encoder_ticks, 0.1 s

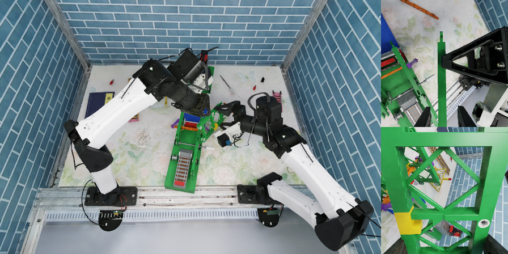R joints 24 47 42 -24 -28 -96, 231 -116 256, 51 74 -43, 36 26 89, 78. L joints -53 102 119 -76 15 -27, 210 -51 321, 11 -56 -82, -54 -73 43, 31. Camera -171 13 890, 49 -3 -87, -1 -100 2
2321,2581,2528,1776,1733,950,78,1442,3205,3406,1186,2214,1739,31

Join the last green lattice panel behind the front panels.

2321,2581,2528,1776,1733,950,37,1434,3209,3374,1223,2205,1734,30
